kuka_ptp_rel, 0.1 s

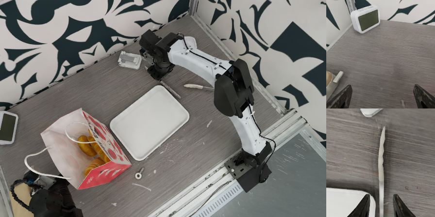R joints 12 135 119 -63 -1 -1, 494 -197 54, 18 5 -98, 22 -97 0, 35. L joints 5 92 21 46 -6 -4, 381 352 68, 89 17 -43, 20 -98 3, 92. Camera 157 0 756, 27 -17 -95, -55 -83 0

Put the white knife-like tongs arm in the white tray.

R: PTP_REL {A1 -0.02, A2 0.22, A3 -0.39, A4 0.61, A5 0.00, A6 -0.02}
R: GRIP(34.4)
